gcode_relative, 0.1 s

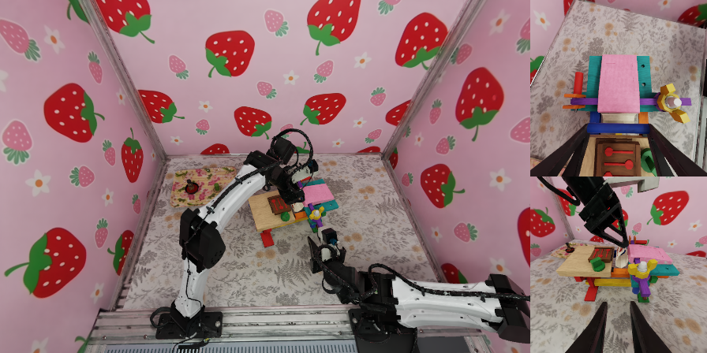R 198 -90 202, 92 28 -26, 29 -96 0, 32. L 363 -50 229, 16 -56 -81, -96 -28 1, 74. Camera -107 71 893, 63 -1 -78, -2 -100 0

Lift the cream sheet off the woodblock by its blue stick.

T1 G91 G1 X0.0 Y0.0 Z0.0 A0.0 B0.0 C0.0 S32.5
T2 G91 G1 X-0.4 Y-0.1 Z0.3 A0.2 B0.0 C0.0 S68.8
